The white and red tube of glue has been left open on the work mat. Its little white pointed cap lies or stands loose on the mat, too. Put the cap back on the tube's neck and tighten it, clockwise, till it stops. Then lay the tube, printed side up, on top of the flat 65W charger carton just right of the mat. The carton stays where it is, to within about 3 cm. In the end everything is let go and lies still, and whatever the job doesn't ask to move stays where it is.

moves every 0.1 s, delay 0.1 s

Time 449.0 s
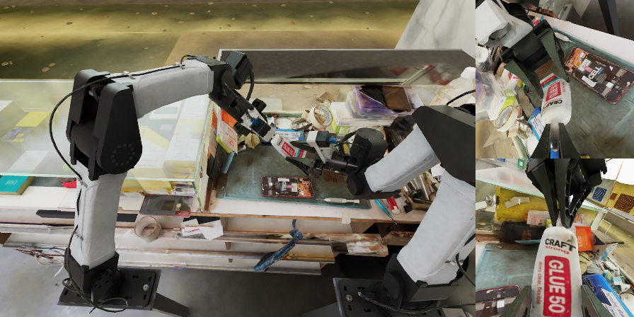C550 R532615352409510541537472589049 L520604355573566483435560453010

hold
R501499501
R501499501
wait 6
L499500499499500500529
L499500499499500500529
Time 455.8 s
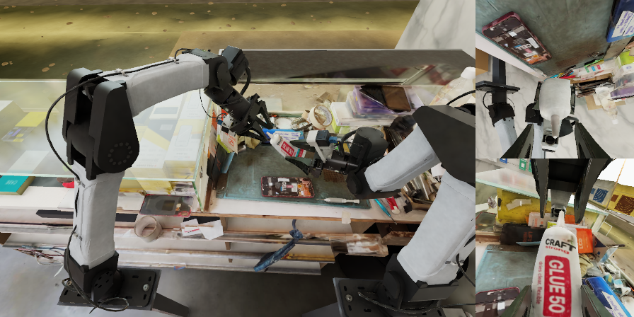C550 R531614352409509540536472589049 L517601356573566482537484591043

hold
L500503500
L500503500
L499503500
L499503500
L499503500
L499503500
L499503500
L499503499
L500503499
L501505499499500501491
L502507499499500501491
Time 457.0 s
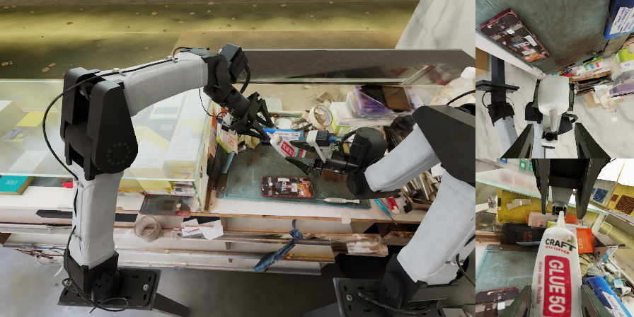C550 R531614352409509540536472589049 L518600356573566483537483591042

L504509498498500501495
L505511498
L505514497
L506516496496500501500
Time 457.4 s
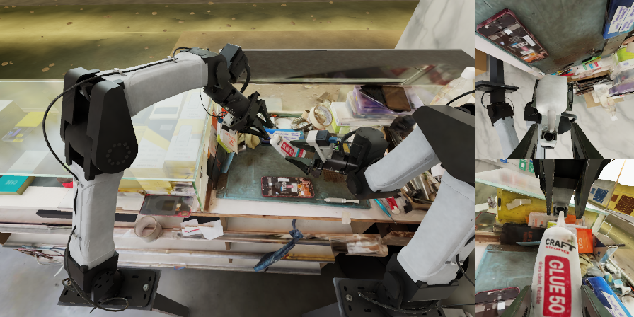C550 R531614352409509540536472589049 L518600356574566483537482591035

L506515495496500502500
L506513495496500502500
L505513495496500502500
L505513496496500502500
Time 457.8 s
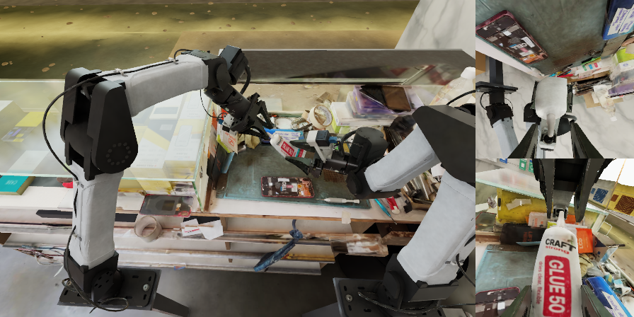C550 R531614352409509540536472589049 L518601356574565484537482591035

L505513496496500502472
L504513496496500502472
L504513496497500502488
R498500497 L503512497497500501500
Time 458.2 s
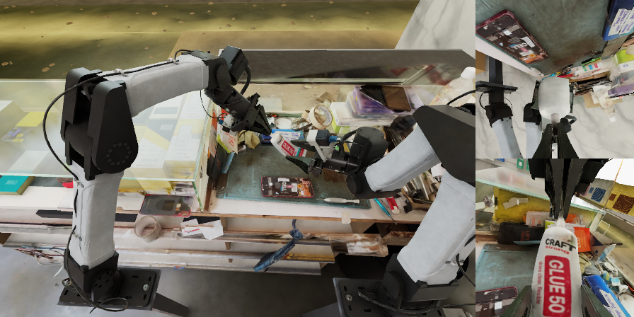C550 R532614353410510541537472588049 L518601356574565483536483592007

R498500497 L503511497
R498498497 L503509497
R498497497 L502508496
R498497498 L502507496
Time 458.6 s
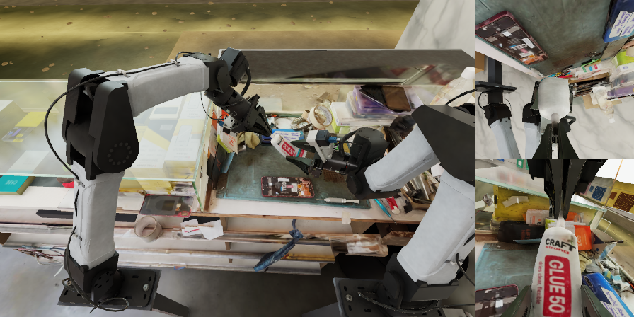C550 R532615353410510542538473589049 L518602357574565483535483592007

R499497498 L502507496
R499497498 L501507496
R499497498 L503507495
R499497498 L505508494
R499497498 L505508494
R498497498 L504508494
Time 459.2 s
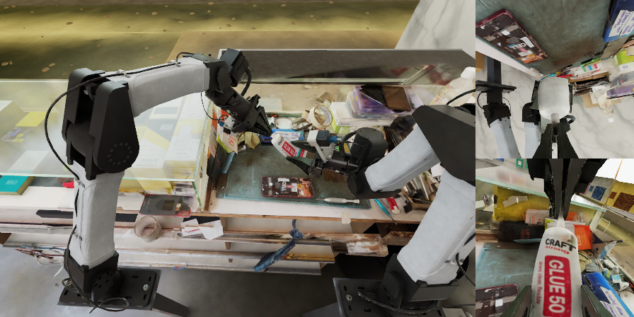C550 R533615353410510542538473589049 L519602357575564483535483592007

R498497498 L503507494
R498497498 L504507494
R498497498 L504507494
R498497498 L504507494
R498497498 L504507494
R498497498 L503508494
R498497498 L504507494
R498497499 L503507494
R498497499 L503507494
R498497499 L503507494
R498497499 L503507494
R498497499 L503507494514513499500
R498497499 L503506494528525496500
R498497499 L503506494539535493500
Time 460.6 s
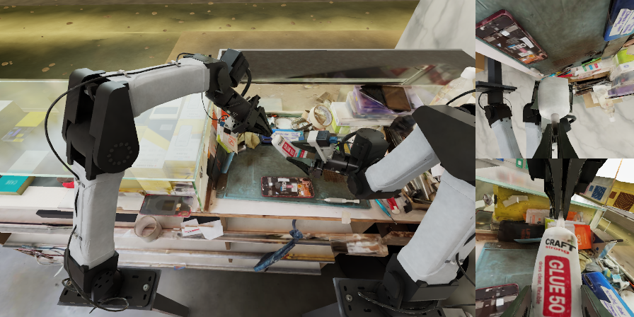C550 R533616352410510542538473589049 L519603357575564483538479590007

R498497499 L502506495546540492500
R498497499 L502505495549543491500
R498497499 L502505495550544491500
R498497499 L502505495551544490500
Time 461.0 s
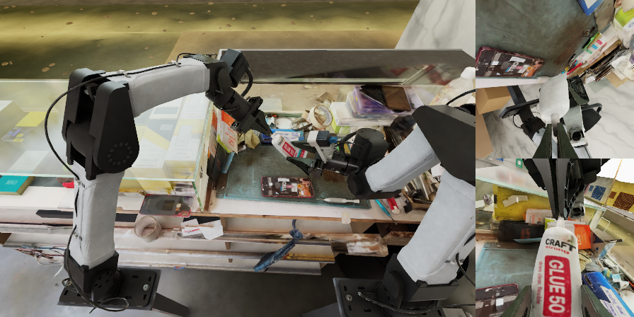C550 R533616353410510542538473588049 L519603357575564483561444556007

R498497499 L501505495552544490500
R498497499 L501505495552544490500
R498497500 L500503496552544490500
R498496500 L500502497553544490500
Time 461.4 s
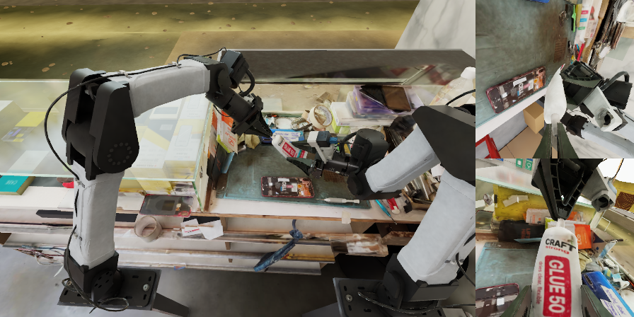C550 R533616352410511542538473589049 L519603356575564482564423497007

R498496500 L499502497553544490500
R498497500 L500502497554544490500
R498497500 L499501497554544490500
R498497500 L499501497554544490500
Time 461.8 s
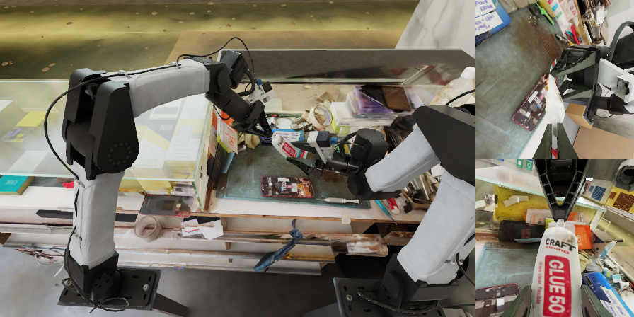C550 R533616352410510542538473588049 L519603356575563482542433439007

R499497501 L501502497554544490500
R499497501 L500500500500500500500
R499497501 L500500500500500500500
R499497501 L500500500496497501500
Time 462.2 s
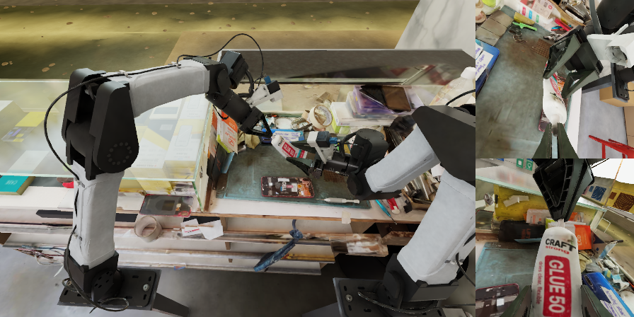C550 R533616352410510542538472588049 L519603356575563482518454413007

R499497501
R499497501
R499497501 L500500500506505499500
R499497501 L500500500510508498500
R499497501 L500500500514511497500
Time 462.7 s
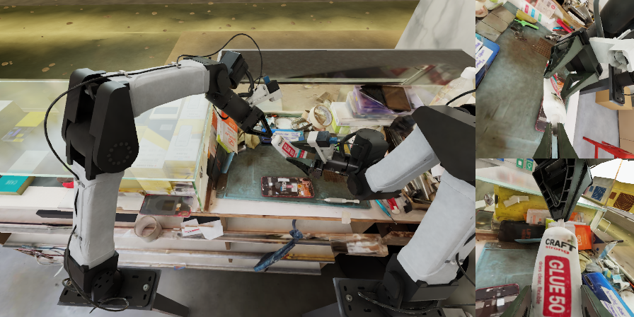C550 R533615352410510542538473588049 L519603356575563482519453414007

R499497501 L500500500516513496500
R499497501 L500500500513511497500
R499497501 L500500500510508498500
R499497501 L501500500506505499500
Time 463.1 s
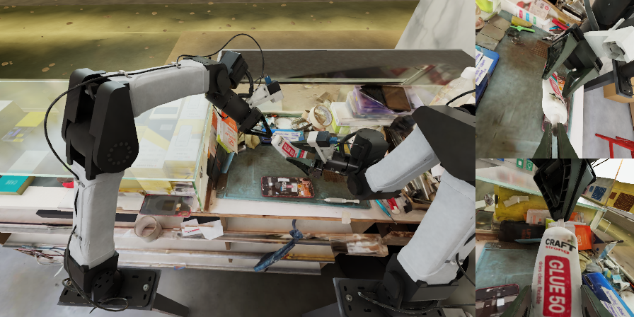C550 R533615352410510542538473588049 L519603356575563481510461408007

R499497501 L500500500505503499500
R499497501 L500500500504503499500
R499497501 L500500500503503500500
R499497501 L500500500503503500500
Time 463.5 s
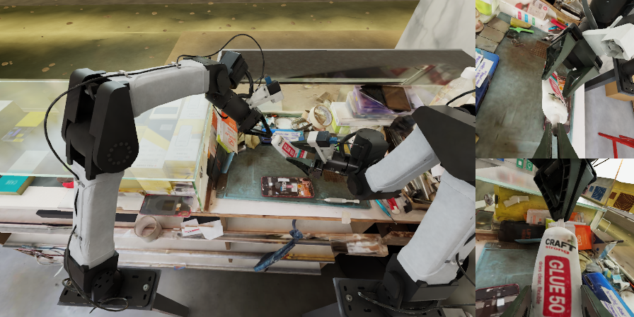C550 R533615352410510542538473589049 L519603356575563481508463408007

R499497501 L501500500503502500500
R499497501 L501500500504502500500
R499497501 L501500500503502500500
R499497501 L501500500503502500500
R499497501 L501500500503502500500
R499497501 L501500500503502500500
R500497501 L501500500503502500500
R499497501 L501500500503502500500
R499497501 L501500500509506498500
R499497501 L501500500514511497500
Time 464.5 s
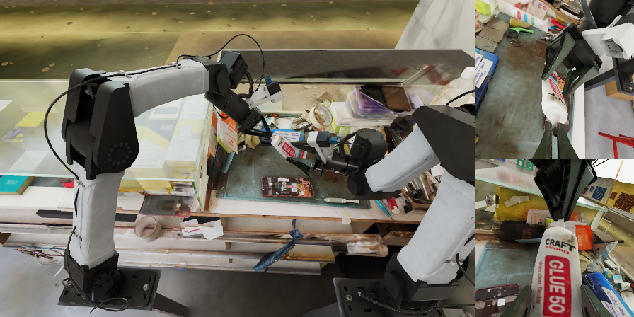C550 R532615352410510541537473589049 L519603356575563481508463407007

R500497501 L501500500518514496500
R499497501 L501500500521517496500
R499497501 L501500500517513497500
R499497501 L501500500513510497500
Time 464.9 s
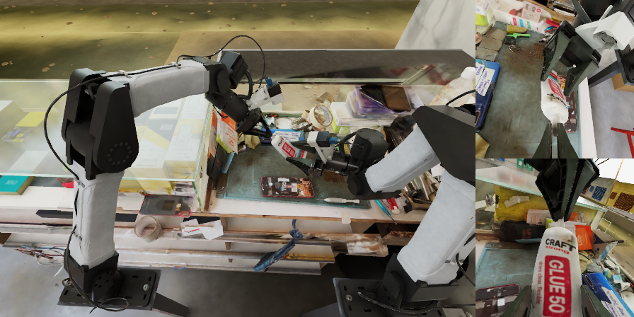C550 R532615352410510541537473589049 L519603356575563481498474403007

R499497501 L501500500509506499500
R499497501 L501500500507505499500
R499497501 L501500500505504499500
R499498501 L501500500505503500500
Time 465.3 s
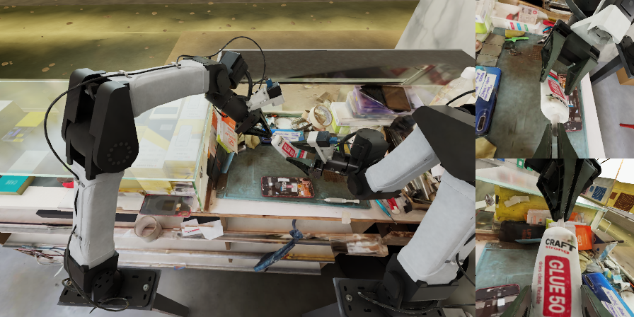C550 R532615352410510541537473589049 L519603356575563481493479402007

R499498501 L501500500504503500500
R499497501 L501500500504503500500
R499498501 L498498501504503500505
R499497501 L496496501504502500505
R500498501 L494494502504502500540
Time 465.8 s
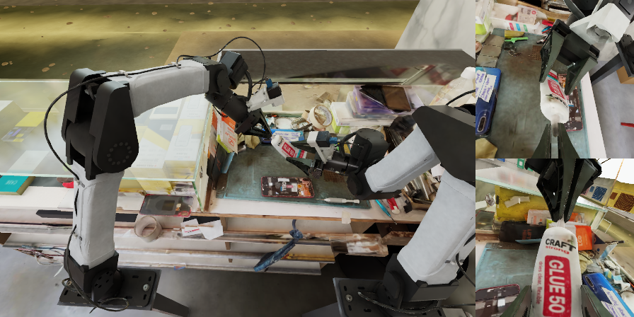C550 R532615352409510541537472589049 L519603355575563481492480402010

R502501502 L492492504504501500539
R504502505499503499490 L488486505504501499519
R507512504495505499490 L483479508505501499500
R507514503495505499490 L479472511505501498500
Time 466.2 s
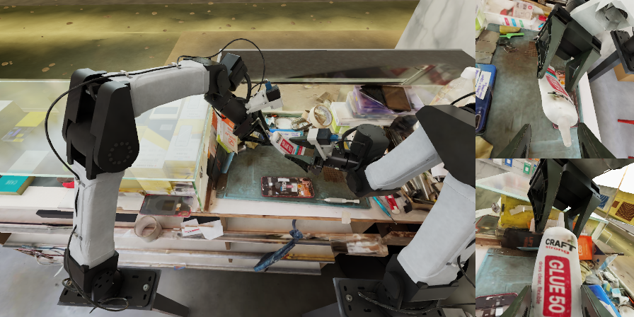C550 R530611351408507537533468589049 L517605354573564478490477403049

R506512503496505499490 L477465517508500496500
R505512502496504499490 L482465521510499494500
R504512501496503499490 L488470517509499494500
R503511499496502499490 L494471512508500494500
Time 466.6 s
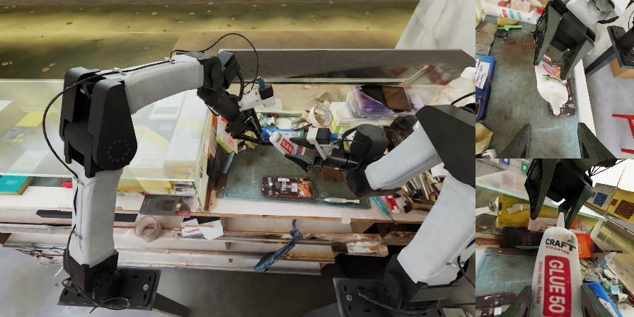C550 R531612352408508539535469588049 L512603354572566477491476403049

R502509498496501499490 L495471510508500494500
R502506498 L495471510507500494500
R501503499 L495472511507500494500
L496474509507500495500
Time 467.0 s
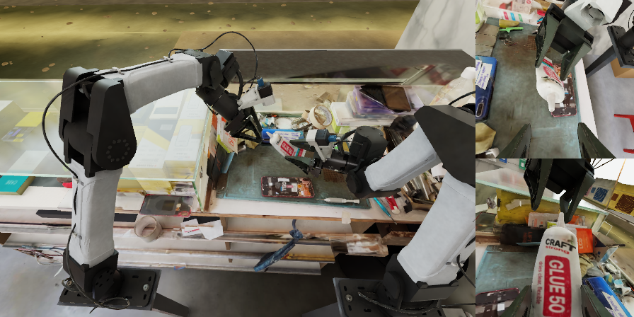C550 R531614352409510540536472589049 L512602355572565477490478403049

L496481505505499496500
L498486501503500498500
L499489499
L500493500
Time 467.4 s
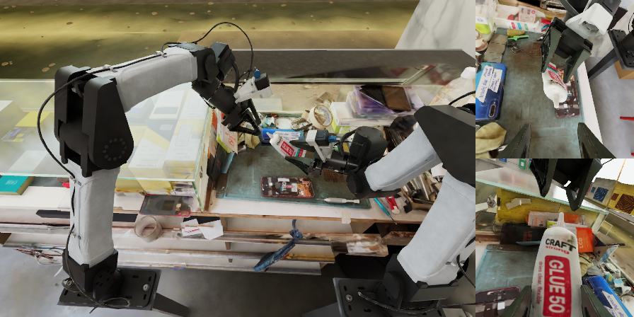C550 R531614352409510540536472589049 L511597357575564480489482402049

L499497500
L499498500
hold
hold
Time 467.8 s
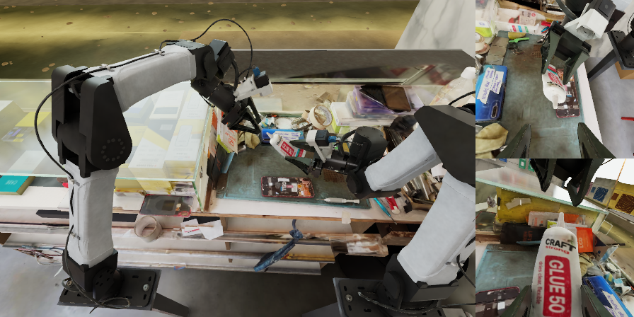C550 R531614352409510540536472589049 L511596357575563481489483402049

hold
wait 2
R512499499500501500490
R523498497499503500490
R540497500493512499490
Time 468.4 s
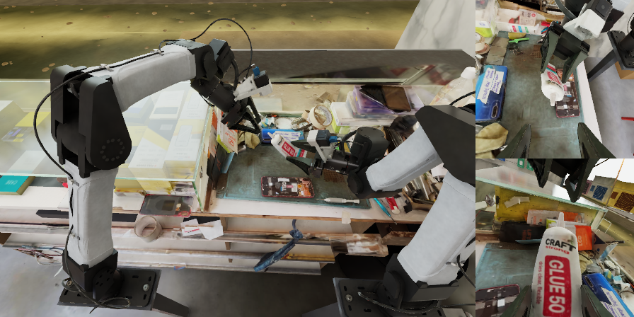C550 R534616352410512542538474589049 L511596357575563481489483402049

R548493503490519499490
R552487509491525498490
R554489514490529496490
R554493515488531496490
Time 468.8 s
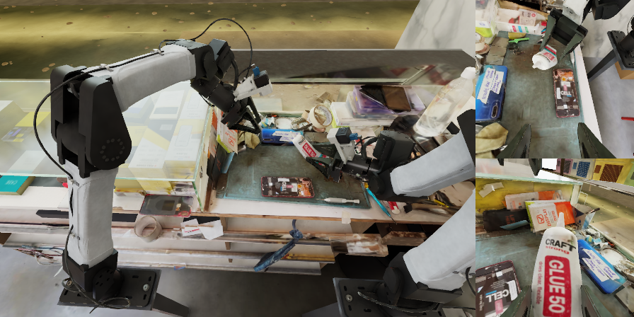C550 R550618353421522558557489581049 L511596357575563481489483402049

R555493517487532496490
R556493518487533496490
R557491520487534496490
R560485525489534495490
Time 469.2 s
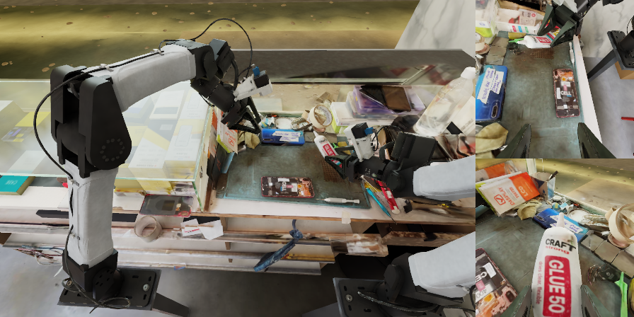C550 R567622354445541572580503560049 L511596357575563481489483402049

R562480528490534494490
R564479528490535493490
R564479527490535493490
R565479526490536493490
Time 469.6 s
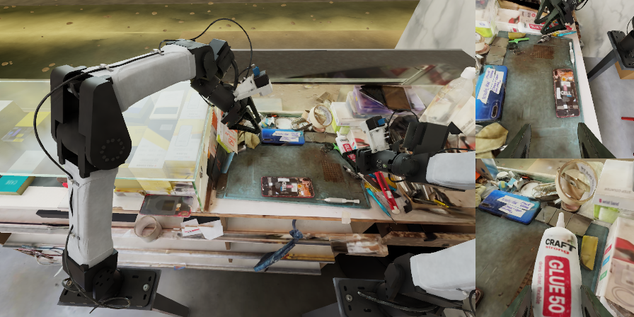C550 R584625358473561575596508528049 L511596357575563481489483402049

R566481526489536494490
R552495525493526495490
R537505525499517496490
R522509521503508498490
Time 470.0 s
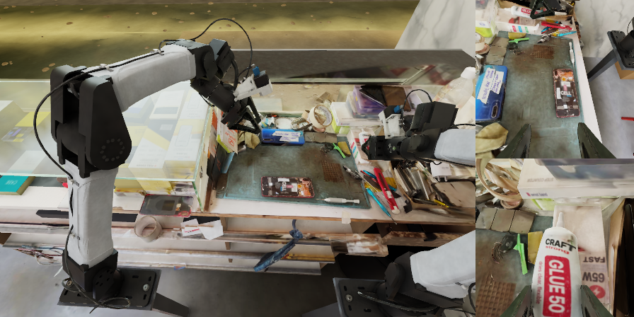C550 R600626363499573569600504498049 L511596357575563481489483402049

R515506520504504499490
R511499519505503499490
R508497518505502499490
R506497515504501500490
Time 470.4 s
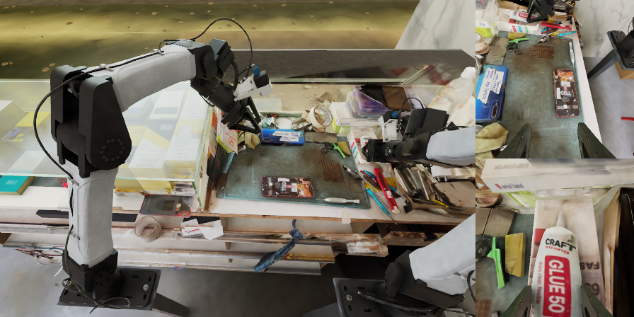C550 R604632366503573568600502494049 L511596357575563481489483402049

R505498513503501500490
R504500510
R503502509
R503501507
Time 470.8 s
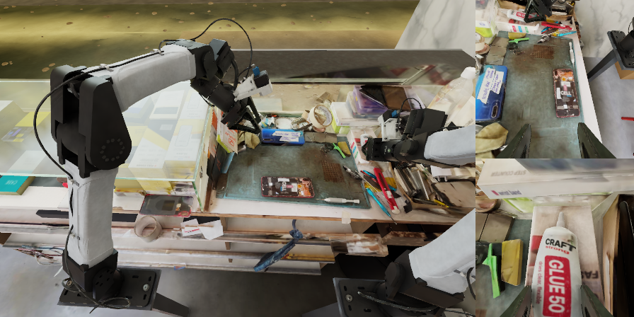C550 R605632368503571570600502494049 L511596357575563481489483402049

R502501506
R502501505
R502501505
R502501505
R502501505
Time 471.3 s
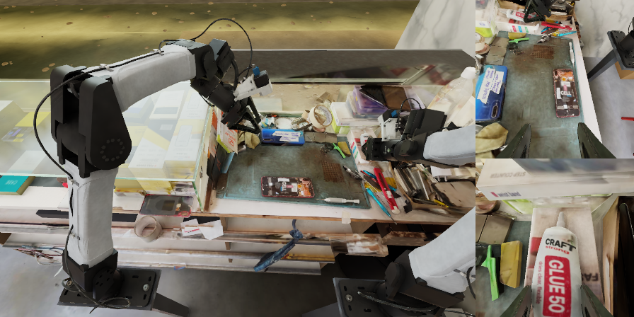C550 R605632369503571571600502494049 L511596357575563481489483402049

R502500504
R502500503
R501500502
hold
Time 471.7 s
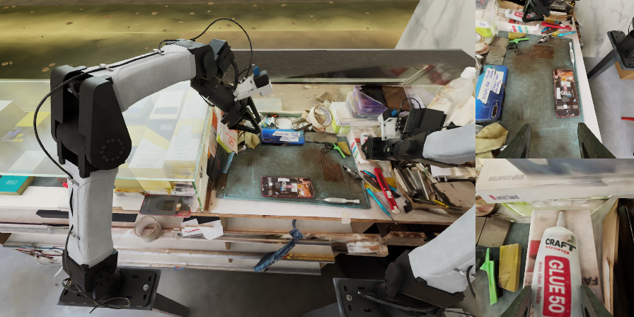C550 R605632370503570571600502494049 L511596357575563481489483402049

hold
R501500501500501500514
R501500500500501500509
R500499501500500500505
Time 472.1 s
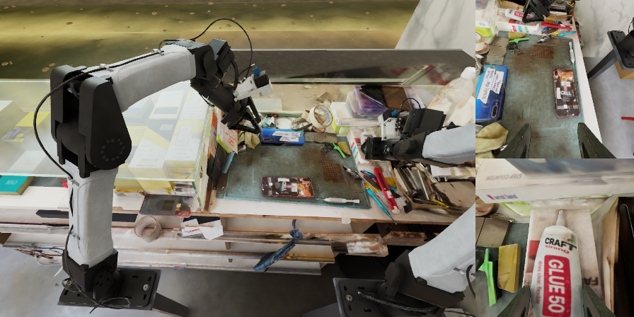C550 R605633370503571570600503493055 L511596357575563481489483402049

R501497501
R500497501
R500497501
R500497501
R500497501501500500510
R500497501501500500510
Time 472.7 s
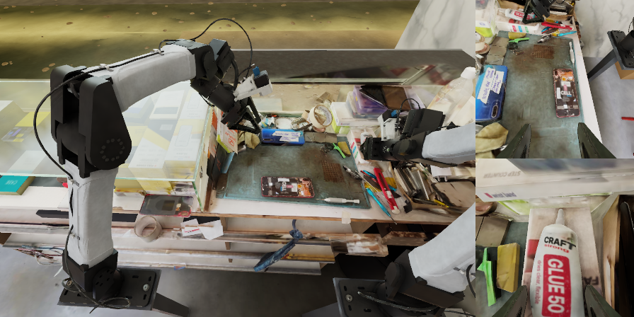C550 R605633370503571570600503493060 L511596357575563481489483402049

R501498500501501499506
R504498500
R504498499
R504498499
R503485493
R502472487
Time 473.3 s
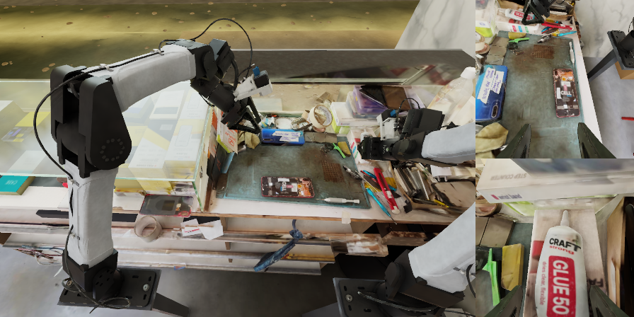C550 R604633370501571570600504494067 L511596357575563481489483402049

R500459482
R498449483505500497500
R494447482506499497500
R493451481506499498500
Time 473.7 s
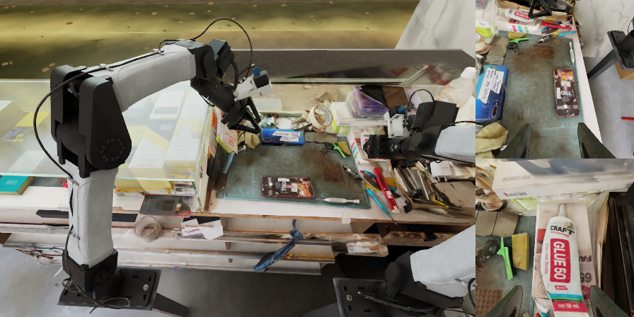C550 R604624363503574567600504492067 L511596357575563481489483402049

R495465488506499498500
R498477496505499498500
R498489499503499499500
R499492500503499499500
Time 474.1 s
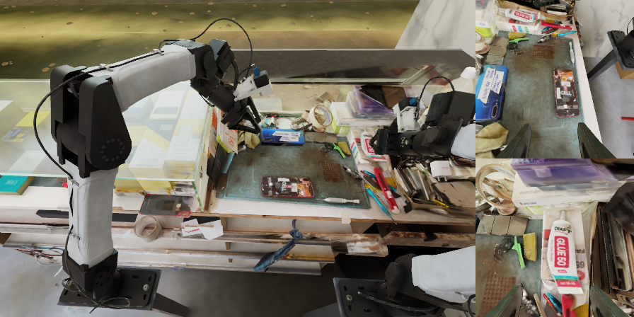C550 R603616359504573569600503491067 L511596357575563481489483402049

R499491501503499499500
R499491501503499499500
R499491501503499499500
R499492501503499499500
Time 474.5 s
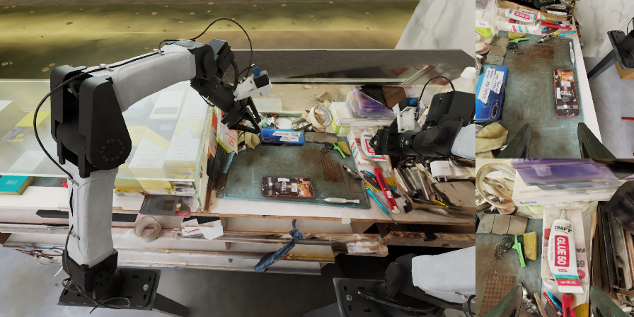C550 R602615359504572569600503491067 L511596357575563481489483402049

R499496501
hold
hold
R499501499
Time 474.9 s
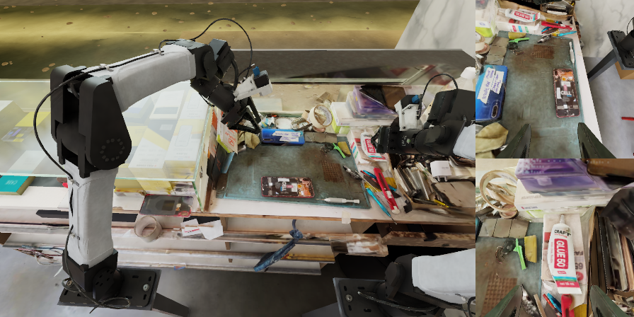C550 R603613359504571571600502491067 L511596357575563481489483402049

R498501499
R499501499
R499502499
R499502499
R499502499
R499503498
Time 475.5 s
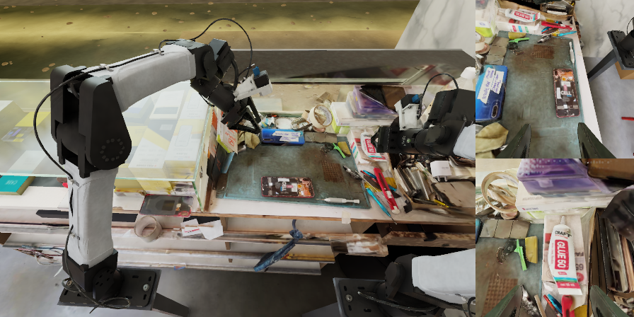C550 R602613359504570571600503492067 L511596357575563481489483402049

R499502498
R499502498
hold
hold
hold
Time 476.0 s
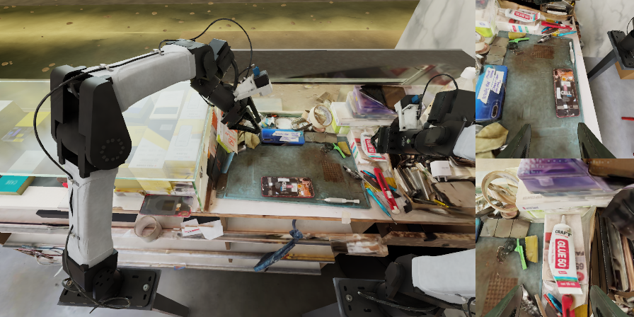C550 R602613359504570571600503492067 L511596357575563481489483402049

hold
hold
hold
hold
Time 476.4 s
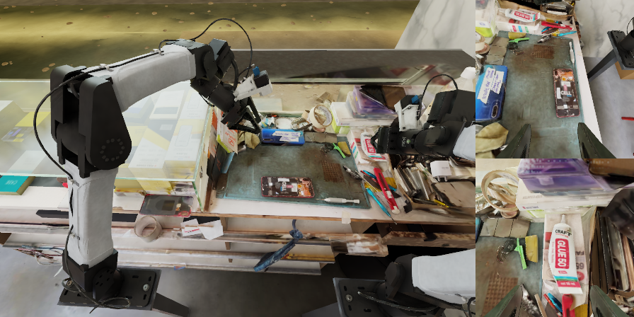C550 R602614359504571571600503492067 L511596357575563481489483402049

hold
hold
hold
hold
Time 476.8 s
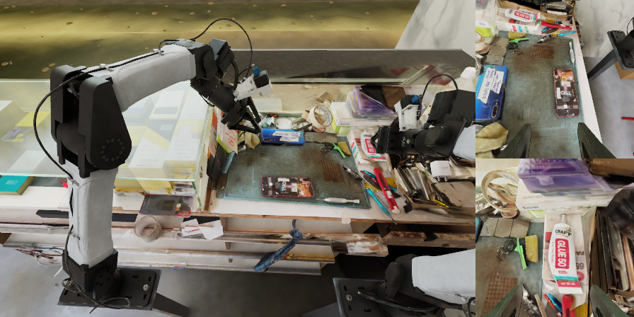C550 R602613359504571571600503492067 L511596357575563481489483402049

hold
hold
hold
hold
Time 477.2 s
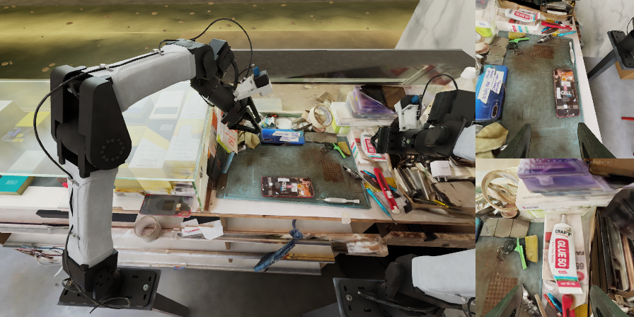C550 R602613359504571571600503492067 L511596357575563481489483402049

done
